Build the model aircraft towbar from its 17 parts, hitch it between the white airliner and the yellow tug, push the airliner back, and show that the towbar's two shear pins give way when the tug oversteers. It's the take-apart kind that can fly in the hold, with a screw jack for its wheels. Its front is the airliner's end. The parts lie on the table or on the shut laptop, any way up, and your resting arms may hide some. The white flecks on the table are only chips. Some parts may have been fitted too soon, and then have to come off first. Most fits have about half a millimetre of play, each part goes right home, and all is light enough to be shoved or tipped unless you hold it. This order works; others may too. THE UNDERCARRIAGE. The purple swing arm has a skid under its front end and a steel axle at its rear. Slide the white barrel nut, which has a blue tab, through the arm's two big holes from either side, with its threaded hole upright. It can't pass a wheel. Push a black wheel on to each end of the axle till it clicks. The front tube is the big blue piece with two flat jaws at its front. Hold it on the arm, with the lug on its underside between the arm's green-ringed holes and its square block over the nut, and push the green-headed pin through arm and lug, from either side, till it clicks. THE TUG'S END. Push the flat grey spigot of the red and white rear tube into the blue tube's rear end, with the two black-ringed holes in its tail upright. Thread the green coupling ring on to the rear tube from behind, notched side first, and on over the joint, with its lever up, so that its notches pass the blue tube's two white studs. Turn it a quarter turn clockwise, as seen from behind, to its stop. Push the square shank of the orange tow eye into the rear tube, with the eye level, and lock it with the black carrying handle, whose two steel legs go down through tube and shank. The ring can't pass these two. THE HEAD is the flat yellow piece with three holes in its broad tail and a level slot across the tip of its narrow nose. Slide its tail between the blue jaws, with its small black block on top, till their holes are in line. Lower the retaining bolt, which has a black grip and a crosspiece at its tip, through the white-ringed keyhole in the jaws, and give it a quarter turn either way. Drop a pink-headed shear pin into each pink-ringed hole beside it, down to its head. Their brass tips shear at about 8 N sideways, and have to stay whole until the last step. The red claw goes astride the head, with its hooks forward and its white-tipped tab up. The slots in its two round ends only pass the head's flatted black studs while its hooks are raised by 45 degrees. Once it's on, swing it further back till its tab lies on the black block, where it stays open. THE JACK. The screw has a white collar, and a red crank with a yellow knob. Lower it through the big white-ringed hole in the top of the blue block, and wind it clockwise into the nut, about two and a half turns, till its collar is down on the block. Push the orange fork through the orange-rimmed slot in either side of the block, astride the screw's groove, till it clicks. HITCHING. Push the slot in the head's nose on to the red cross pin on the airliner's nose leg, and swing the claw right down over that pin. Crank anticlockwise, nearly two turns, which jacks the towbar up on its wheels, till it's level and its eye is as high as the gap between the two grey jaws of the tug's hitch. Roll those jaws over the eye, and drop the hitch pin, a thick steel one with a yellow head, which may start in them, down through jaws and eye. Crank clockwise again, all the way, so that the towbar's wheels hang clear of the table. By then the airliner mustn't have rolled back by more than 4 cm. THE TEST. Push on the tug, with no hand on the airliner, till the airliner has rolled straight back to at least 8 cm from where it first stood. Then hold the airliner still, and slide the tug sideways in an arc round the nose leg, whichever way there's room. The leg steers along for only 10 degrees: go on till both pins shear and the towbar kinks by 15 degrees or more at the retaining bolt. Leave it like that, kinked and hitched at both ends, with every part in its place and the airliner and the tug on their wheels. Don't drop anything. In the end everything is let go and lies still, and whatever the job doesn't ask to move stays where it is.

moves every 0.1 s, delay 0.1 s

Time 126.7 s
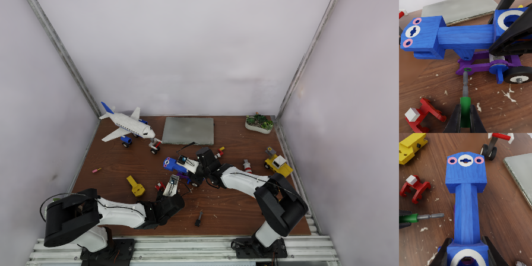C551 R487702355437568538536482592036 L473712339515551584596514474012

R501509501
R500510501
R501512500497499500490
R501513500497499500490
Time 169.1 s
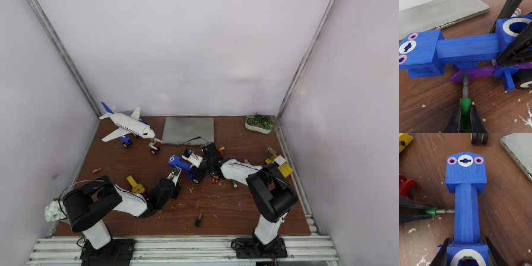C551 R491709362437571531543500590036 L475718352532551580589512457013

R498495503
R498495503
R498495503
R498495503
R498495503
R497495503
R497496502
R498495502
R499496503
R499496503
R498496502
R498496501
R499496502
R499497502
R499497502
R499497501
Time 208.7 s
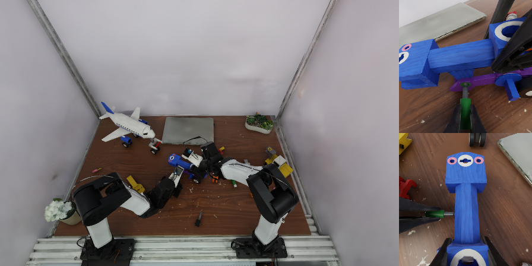C551 R491708362437570533545499589036 L477717356534545583587519454012

L505499510
L505499510
R499499498 L505499511
R498499497 L505499511
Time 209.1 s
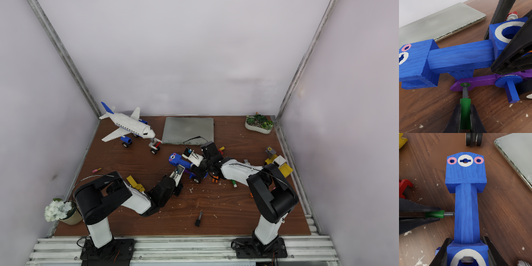C551 R491708363438571535546497589036 L478718357534545582586520453012

R497499496 L504499511
R496499495 L504498511
R496499495 L503498511
R496499495499498502490 L503498510
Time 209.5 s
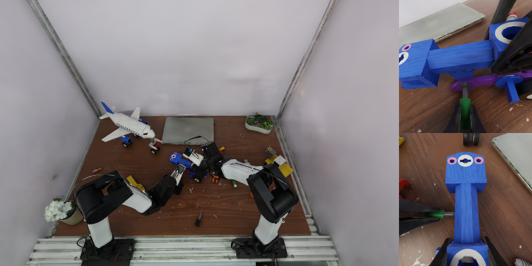C551 R492708364439571536547497588036 L478718358535545582586520453012

R495499494499498502490 L502498510
R495500494499498502490 L502499509
R495500494499498502490 L502499509
R495500494499498501490 L502499509
R495500494499498501490 L502499509
R495500494499498501490 L502499509
R496500494 L502499509
R496500494 L502498509
R496500494 L502497509
R496500494 L503496510
R496500495 L503495510
R496500494 L503494510
R496499494499497501490 L503493511
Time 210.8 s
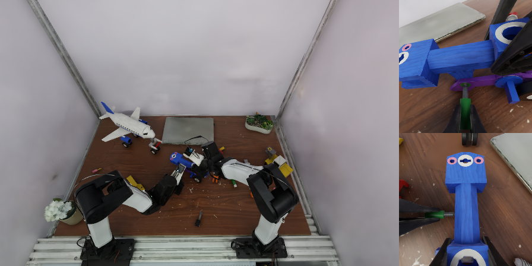C551 R492708364439571536548497588036 L479718358534546582586520453012

R495499494499497501490 L503492511
R495499494499497501490 L503491511
R495499494499497501490 L503491512
R495499494499497501490 L504491513
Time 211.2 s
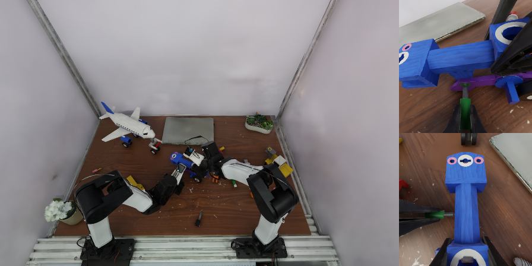C551 R492708364439571536549497587036 L479718358534546582586520453012

R495499494499497502490 L504491513
R495499493499496502490 L504491514
R494499493499496502490 L504491513
R494499493499496501490 L504491513501498498490
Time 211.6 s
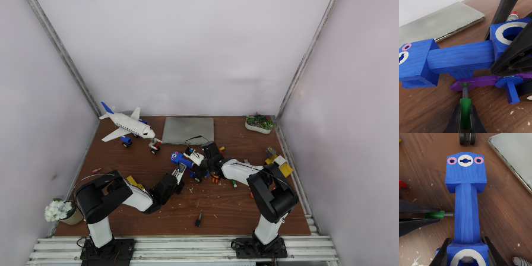C551 R493708365440571537550497587036 L479718359534547582586520453012

R494499492499496501490 L503492512502498498490
R494499492499496501490 L503491512502498498490
R494499492499496501490 L503491512502498498490
R494499492499496501490 L503491512502498498490
R494499492499496501490 L503491512502498498490
R494499492499496501490 L503491512502498498490
R494499492499496501490 L503491512502499497490
R494499492499496501490 L503490512503499497490
R494499492499496501490 L504490512504500496490
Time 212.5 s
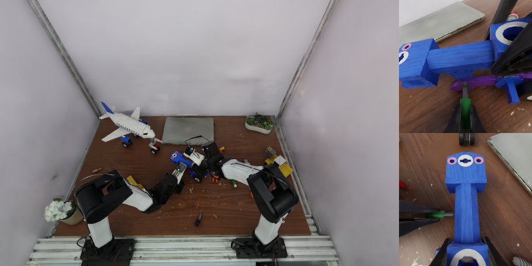C551 R493708365440571537550497587036 L479718359534547581586520452012

R494499492499495501490 L504490513505500496490
R494500492499495501490 L504489513506500495490
R494500491498495501490 L504489512506501494490
R494500490498495501490 L504489511507501494490
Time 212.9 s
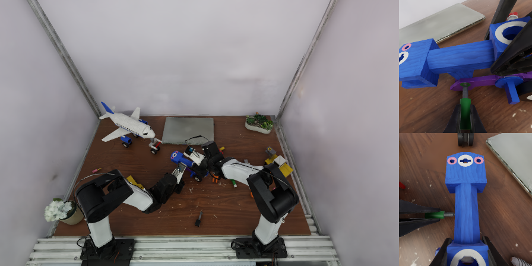C551 R493708365440570538550496586036 L479717360535546582585521452012

R494500490498495501490 L505488511507501494490
R494500490498495501490 L505488511506500494490
R495500491498496501490 L505488510505500495490
R496501492498496501490 L505488509505500495490
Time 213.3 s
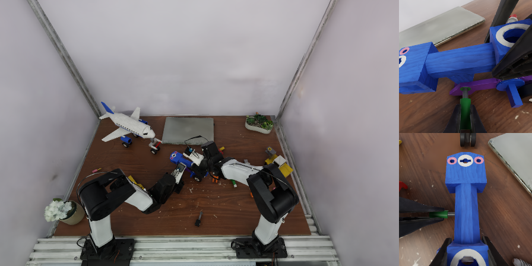C551 R492708365439570537549497587036 L479718361536543583585521452012

R497501493498497501490 L505488509504500495490
R499501495 L505488508504500495490
R499501495 L505488508504500495490
R499501495 L505488508504500495490
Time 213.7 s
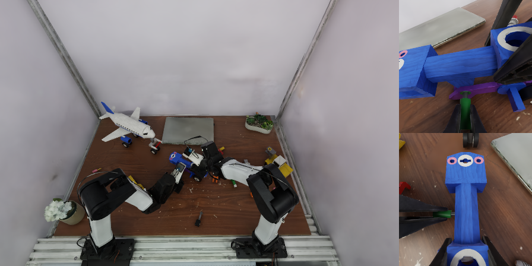C551 R491707364438570536548497588036 L479717361536543583585521452012

R499501495 L505488508504500495490
R499501495 L505489507504500496490
R499501495 L505489507504500496490
R499501495 L507488507504500495490
R499501495 L508488508505500495490
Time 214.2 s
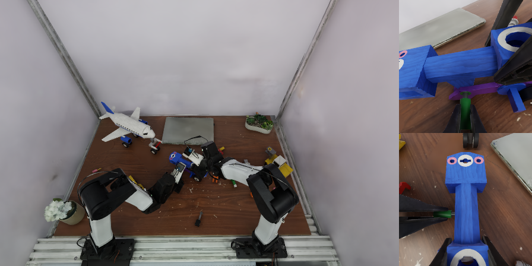C551 R491707364438570536548497588036 L479717361537542583585521452012

R500501495 L509488508505499495490
R500502495 L509488508505499495490
R500502496 L509488509505499495490
R500501496 L510488509505499495490
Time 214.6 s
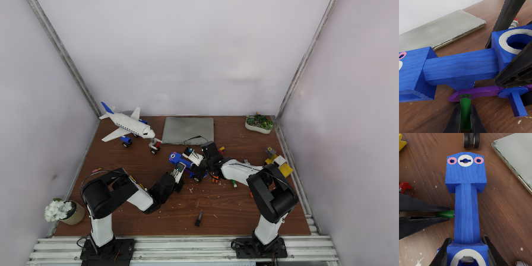C551 R491707364438570536547497588036 L479717362537541584585521452012

R500502496 L509487510504499496490
R500502496 L509487511504499496490
R500501496 L509487511504499496490
R500501496 L508487510504499496490
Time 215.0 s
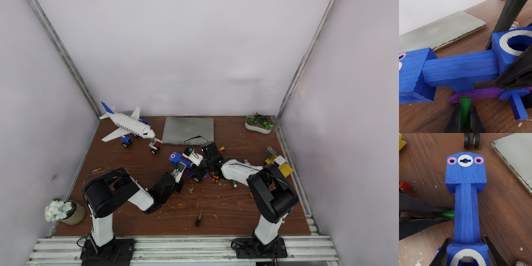C551 R491707364438570536547497588036 L479718362537540584586520453012

R500501496 L507488509503499496490
R500502496 L507488509503499496490
R500501496 L507487509503499496490
R500501496 L507488508503499496490
R500502496 L507488509503499496490
R500501496 L507488509503499496490
R500501497 L506490507503499497490
R500501497 L504492505502499498490
R500501498 L504492505502499498490
R500501498499500500490 L503494503
R500501499 L503496501501500499490
L503497500
R500501499 L502498499
R500500500 L501499498500500500490
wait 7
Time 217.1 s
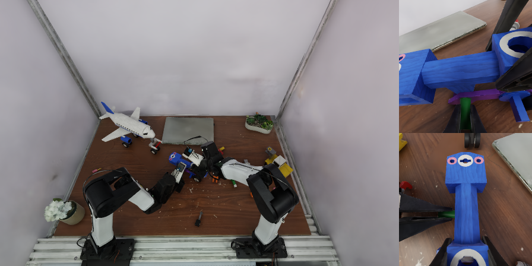C551 R491708364438570535547497588036 L480718362537540584586521453012

hold
hold
R500500501501500500518 L500499500500500499518
R500500501501500500518 L500499500500500499518
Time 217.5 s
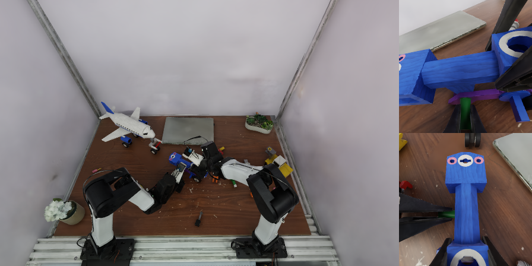C551 R491707363437570533546499589039 L480718362536540584586521453014

R502500503502502499514 L501498501500501499515
R510502512504506496500 L501498501
R511503513504507496500 L501498501
R511503513504507496500 L500498501
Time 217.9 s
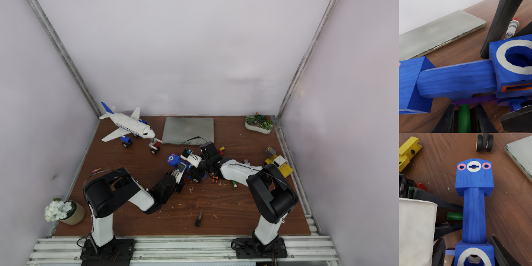C551 R488707360433568529542502591052 L480718362536540584586521453029

R521497507501507495500 L495492488
R530492501499508494500 L489486476
R532490496497507494500 L487485471501499500500
R529491499495509494500 L492492479
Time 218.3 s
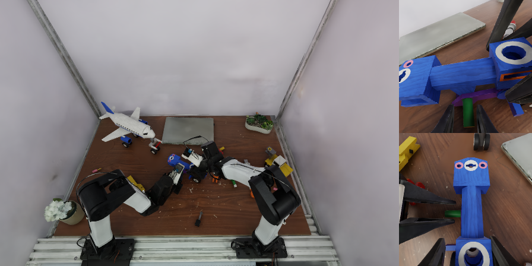C551 R491704361434569530544502590052 L478714358538538584585520452029

R525499502492511494500 L494503490498498502500
R521502506490514494500 L492512495497497504500
R519497512490516495500 L492512496497497504500
R518493519489520496500 L493510496497497503500
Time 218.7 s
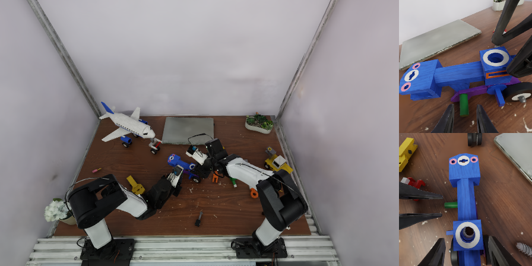C551 R495701360438572529549507587052 L478711355540536584585519452029

R520493524486523495500 L493510496497498503500
R521498526484526494500 L494509497498498503500
R523505525482527493500 L496505498
R525511521480528493500 L499502499
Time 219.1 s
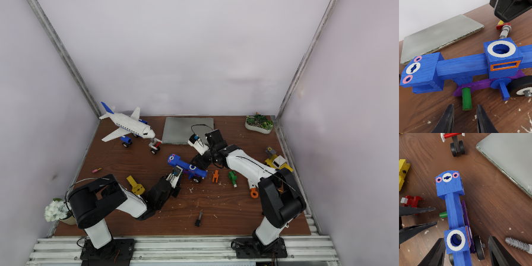C551 R496694368442575532564518575052 L476713355536539585586521453029

R526513520480529493500
R527513521481529493500
R527514521482529492500
R528516520482529492500
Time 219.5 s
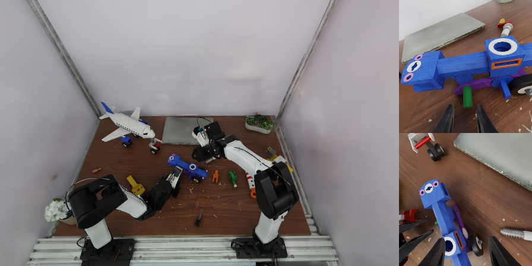C551 R499693373449580531577527557052 L476713354536539585586521454029

R528518518482529492500
R529518517483529492500
R530518517483530491500
R531518516484530491505
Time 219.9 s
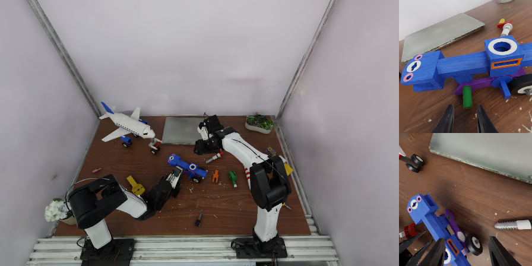C551 R502694379457586529588533533052 L476713354536539585586521454029

R531518515484530491505
R533519513484530490500
R533519513484530490500
R534519511485530490500
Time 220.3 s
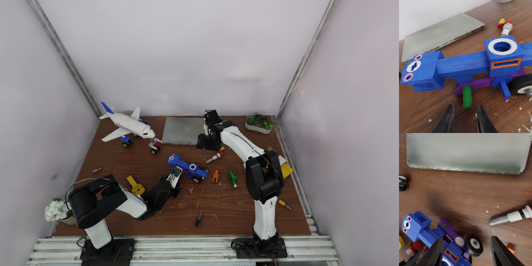C551 R506696385467591525594534503057 L476713354536539585586521454029

R535519510485530489500
R536519508485530489505
R536518508486530488505
R537519506486530488500
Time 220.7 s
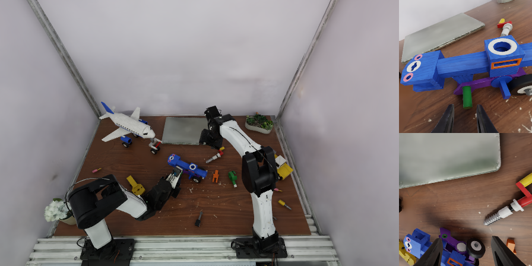C551 R511697389475594521592530476061 L476713354536539585586521454029

R537520505486530487500
R538522505487530487500
R539524503487531487500
R540525502487531486500
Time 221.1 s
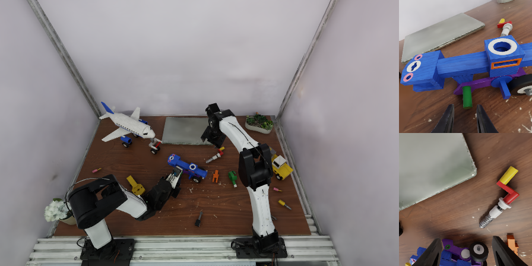C551 R515699392482597517585524453061 L476713354536539585586521454029

R540526502488531486500
R539526501489529486500
R538525498490526486500
R535523497491522486500
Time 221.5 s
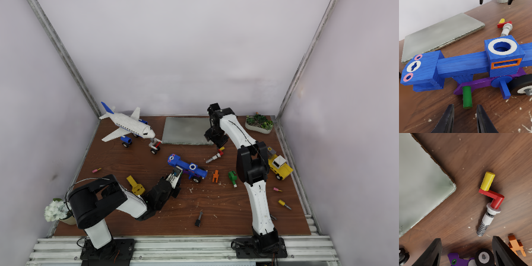C551 R521704395490599512571516431061 L476713354536539585586521454029

R530518497493516487500
R528517498494513488500
R527516498495511489500
R527517499495511489500
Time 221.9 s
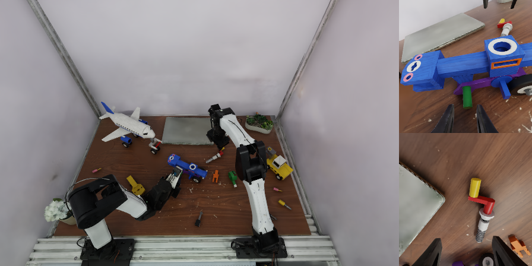C551 R523707395494599508561510422061 L476713354536539585586521454029

R528518499495511488500
R527519499494511488500
R526518498494509488500
R525515497495507489500
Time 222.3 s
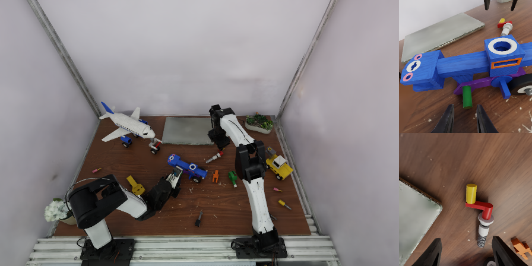C551 R525709396496600507555508417061 L476714354536539585586521454029

R524513495496505489500
R523511495496504490500
R523511495496504490500
R522511495496503490500
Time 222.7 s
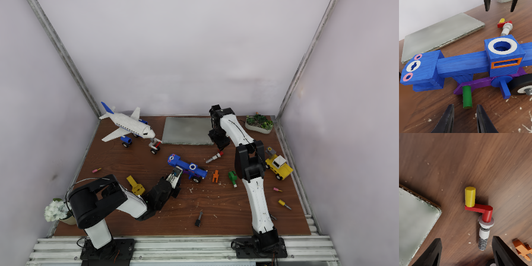C551 R526710396497600507553507416061 L476714354536539585586521454029

R522511495496503490500
R520511495496503491500
R515510495497502492500
R509507496498501495500
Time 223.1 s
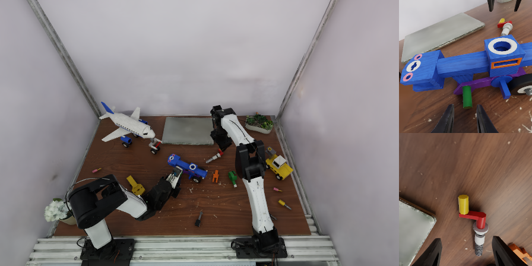C551 R529711396502600505551503414061 L476714354536539585586521454029

R504504497499500497500
hold
hold
hold
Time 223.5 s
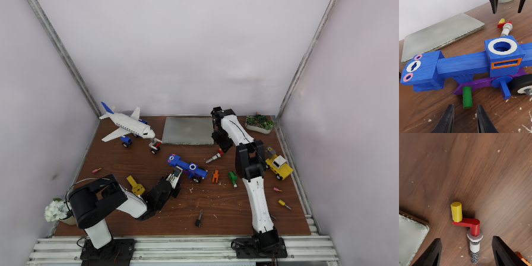C551 R532712395506600504551500414061 L476713354536539585586521454029

hold
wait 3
R497507504501500501500
R495514506503499501500
R494516507503499501500
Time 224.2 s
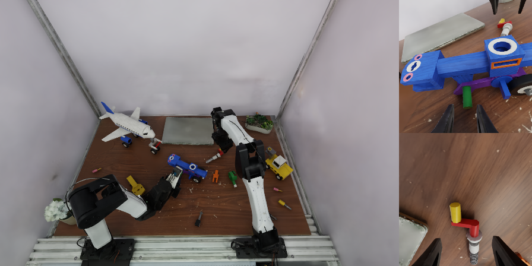C551 R532713395506600503551500414061 L476713354536539585586521454029

R495516506
R495511507503500501500
R495511505
R495510504
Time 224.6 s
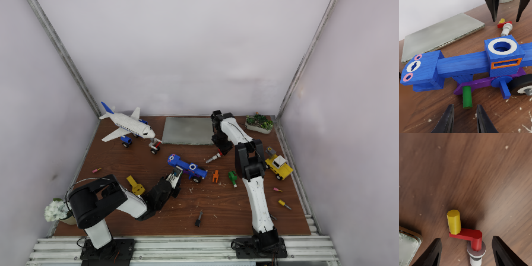C551 R532719395506600503551500414061 L476713354536539585586521454029

R495508504
R497507503501499500500
R498507502
R499509500500499499500
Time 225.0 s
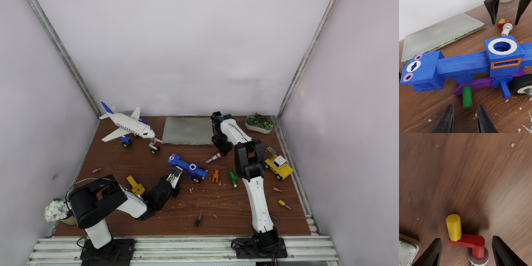C551 R532721395506600504550500414061 L476713354536539585586521454029

R500509500
R499505502
R499503503
R499502503
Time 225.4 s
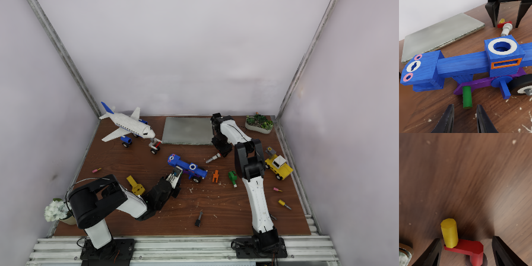C551 R532722395507600503550499414061 L476713354536539585586521454029

R499502502
R499501502
R499501501
R499501500500500500467
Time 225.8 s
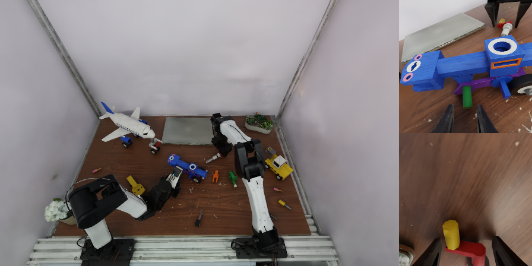C551 R532723395507600503550499414061 L476713354536539585586521454029

R498500500500500500467
R498499500500500500481
R499499500500500500487
R499499500500500500487
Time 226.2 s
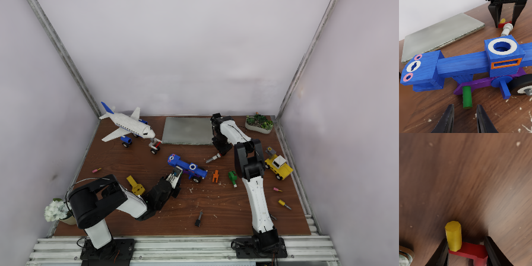C551 R532723395507600503550499414042 L476713354536539585586521454029

R499499500500500500487
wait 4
R498485497499499500490 L489500510494504500500
R499471494498498499490 L478499519489509501500
R500471495498498499490 L478498517490508501500
R498466500502495498490 L479491512491509500500
R496463504506493498490 L483491505491510499500
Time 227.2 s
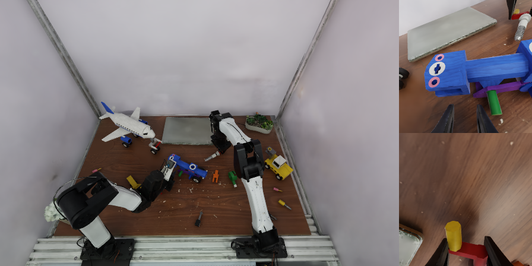C551 R530718395507600503552499414042 L469713361538545581586517451029

R494459509509491498490 L477490508491509499500
R489447514514488497490 L470481514488508495500
R486434519519485497490 L469476514485510491500
R483424519523483497490 L473468514485509488500
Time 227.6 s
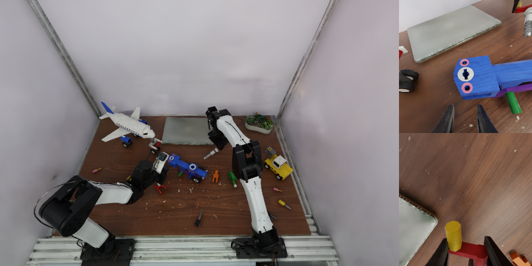C551 R527710398510599511560503420042 L459708367543549576584509447029

R482417518525483497490 L481465509485508486500
R489431514520488498490 L495480497487508490500
R490435514520489498490 L515491485491505493500
R491441512520489497490 L529499478494502494500
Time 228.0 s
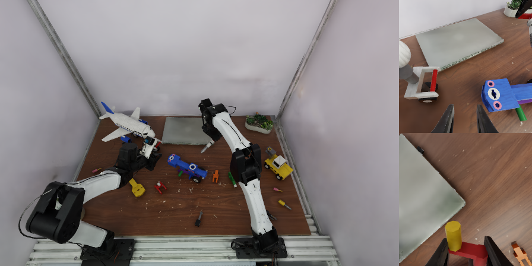C551 R519694402510595530573514433042 L453697374552550569582494444029

R491446511518490497490 L531498481497500495500
R488443511520490498490 L527500479498499496500
R488443511520490499490 L523501479499498497500
R487442512521490499490 L524503476498498497500
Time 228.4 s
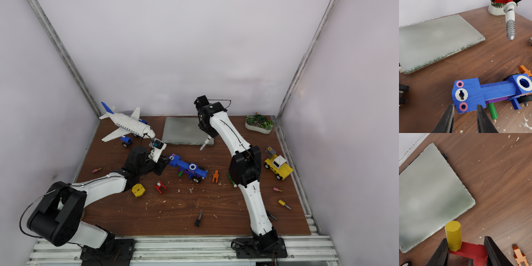C551 R516687403510591539579516441042 L465698368557551564579489439029

R492449510519492499490 L518500482499498498500
R488447509521491498490 L506496492501497498500
R483444508523489496490 L496495499501495498500
R486448509521491498490 L493496501501495499500
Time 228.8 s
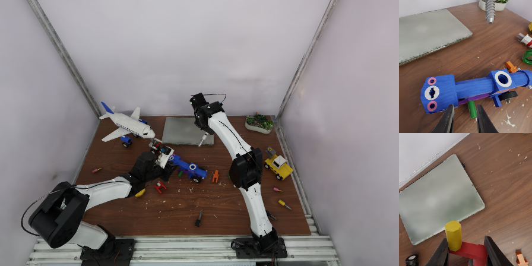C551 R511679404509586551585520452042 L472699362559552562577487437029

R483443508523490498490 L493496500501496499500
R483441507525490497490 L494496500501497499500
R479438503528488495490 L494496499
R475434501530487495490 L496496499
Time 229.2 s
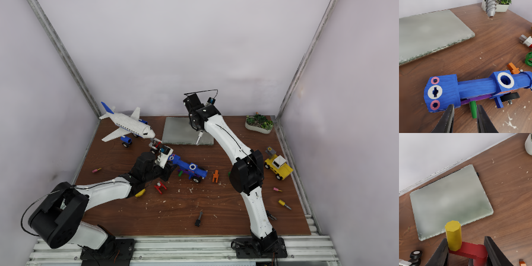C551 R504672404507577563592520466042 L472699362558552563578486439029

R474431498531488495490 L497496500
R476429497532489496490 L498498501
R480429492533491496490
R482428488533492496490
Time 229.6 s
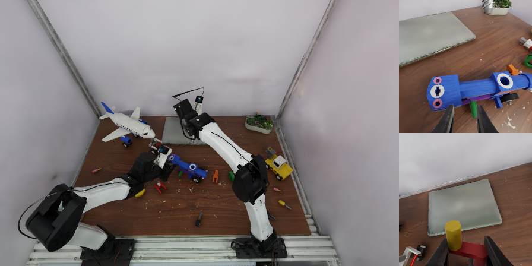C551 R494664400502563578598515484042 L471698362558550564579486440029

R485426483534493497490
R487424480534495498490
R495432486529497501490
R496438481529499502490
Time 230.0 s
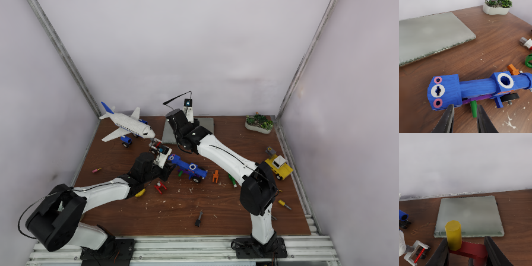C551 R487655393498544590600507499042 L471698362557551564579486440029

R497445474530499501490
R498462467529500501490
R498470465528500504490
R503473471526502507490
